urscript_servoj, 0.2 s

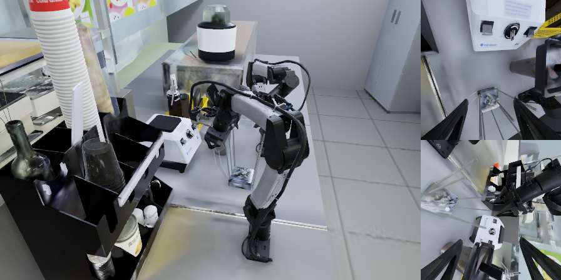R joints 114 33 45 -58 57 -40, 70 -86 247, 60 70 -39, 37 20 91, 92. L joints -50 73 71 -60 0 -41, 196 38 205, 31 -37 -88, -20 -93 32, 70. Camera 21 929 777, 18 -83 -54, -98 -21 0
servoj([1.9947, 0.5725, 0.7853, -1.0190, 0.9874, -0.7029]) # right
rq_move(0) # right
servoj([-0.8736, 1.2772, 1.2381, -1.0419, 0.0080, -0.7148]) # left
rq_move(59) # left

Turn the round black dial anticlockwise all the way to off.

servoj([1.9842, 0.5869, 0.8120, -1.0535, 0.9946, -0.4752]) # right
servoj([-0.9108, 1.3570, 1.2905, -0.9854, -0.1418, -0.5226]) # left
rq_move(70) # left
